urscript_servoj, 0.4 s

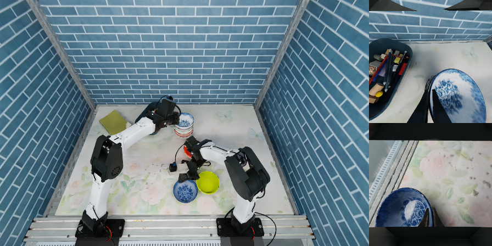R joints 33 102 60 -47 -42 -72, 192 -46 54, -35 56 -75, 92 33 -19, 9. L joints -34 126 109 -26 -10 -25, 516 -9 154, 70 -26 -67, -17 -97 20, 8. Camera -127 -58 883, 64 -1 -77, -1 -100 0
servoj([0.5805, 1.7779, 1.0552, -0.8261, -0.7270, -1.2616]) # right
rq_move(230) # right
servoj([-0.5884, 2.2022, 1.9094, -0.4566, -0.1819, -0.4304]) # left
rq_move(232) # left

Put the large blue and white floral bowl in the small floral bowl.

servoj([0.5784, 1.7888, 1.0469, -0.8160, -0.7346, -1.2635]) # right
rq_move(255) # right
servoj([-0.5844, 2.2176, 1.9329, -0.4696, -0.1573, -0.4256]) # left
rq_move(144) # left
